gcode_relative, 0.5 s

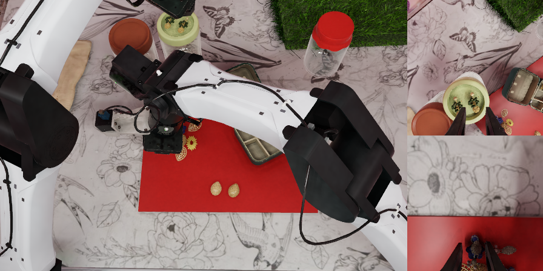R 278 134 25, -1 26 -96, 100 2 -1, 28. L 466 78 188, 30 -23 -93, -62 -79 0, 24. Camera -1 4 720, 39 6 -92, 2 -100 -6

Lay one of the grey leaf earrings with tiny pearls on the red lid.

T1 G91 G1 X1.2 Y1.1 Z33.0 A2.7 B-1.8 C0.0 S25.1
T2 G91 G1 X0.0 Y0.0 Z0.0 A0.0 B0.0 C0.0 S23.2
